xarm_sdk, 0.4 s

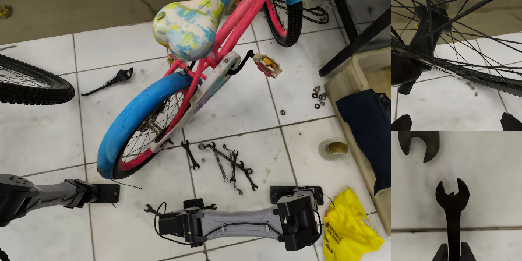R -58 -1 44, -1 -2 -100, 99 17 -1, 15. L 274 667 302, 83 0 -55, 0 -100 0, 92. Camera 64 10 881, 21 -1 -98, 1 -100 1
right.set_servo_cartesian([-58.3, -0.6, 43.9, -179.5, 1.0, 99.5])
right.set_gripper_position(138)
left.set_servo_cartesian([274.5, 666.8, 302.0, 179.9, -56.3, -0.1])
left.set_gripper_position(850)

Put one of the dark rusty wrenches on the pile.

right.set_servo_cartesian([-23.9, -23.3, 51.4, -179.4, 1.7, 94.2])
right.set_gripper_position(101)
left.set_servo_cartesian([274.5, 666.7, 302.1, 179.9, -56.3, -0.1])
